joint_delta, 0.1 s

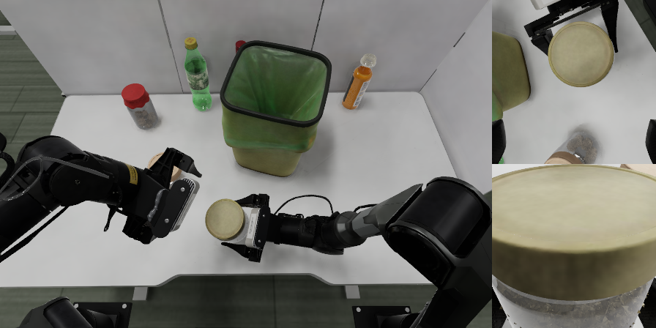R joints 44 114 -31 -36 -55 -6, 215 39 85, 22 90 -39, 97 -16 19, 85. L joints -37 66 -59 -9 62 88, 200 120 254, 23 -37 -90, -80 46 -39, 99. Camera 0 -3 722, 50 2 -86, 1 -100 -1

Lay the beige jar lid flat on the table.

R495491513508477485459 L448607447484513643500
